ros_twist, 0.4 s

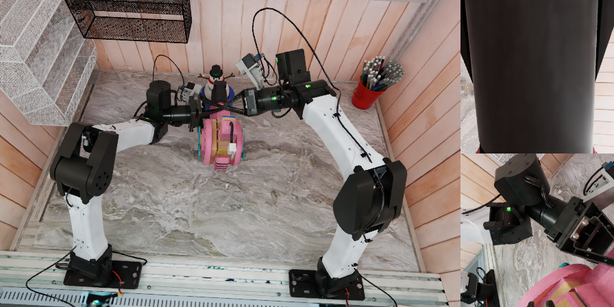R 386 -17 279, 8 92 -39, 66 -34 -66, 7. L 449 18 161, 22 -96 -16, -2 -17 99, 60. Camera -91 -30 853, 50 1 -86, 4 -100 2

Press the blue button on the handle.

right_twist: {linear: {x: 0.000, y: 0.000, z: 0.000}, angular: {x: 0.00, y: 0.00, z: 0.00}}
right_gripper: {position: 0.007}
left_twist: {linear: {x: 0.001, y: 0.001, z: -0.003}, angular: {x: 0.01, y: 0.01, z: 0.00}}
left_gripper: {position: 0.047}
